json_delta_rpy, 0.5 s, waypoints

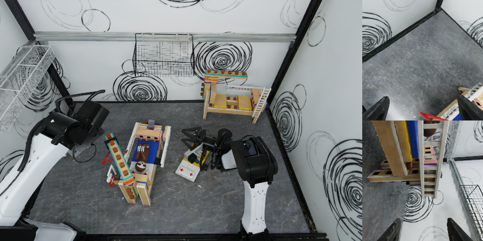R 410 -82 134, 40 92 -3, 7 0 100, 58. L 277 282 302, 49 43 -76, 74 -66 11, 89. Camera -131 -49 897, 64 -2 -77, -1 -100 1

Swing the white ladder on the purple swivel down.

{"right": {"position": {"x": -4.4, "y": -2.3, "z": 9.4}, "rotation": {"roll": 0.1, "pitch": -0.9, "yaw": 0.3}, "grip": 0.65}, "left": {"position": {"x": -1.1, "y": 15.3, "z": -1.5}, "rotation": {"roll": 0.5, "pitch": -1.7, "yaw": 3.5}, "grip": 1.00}}
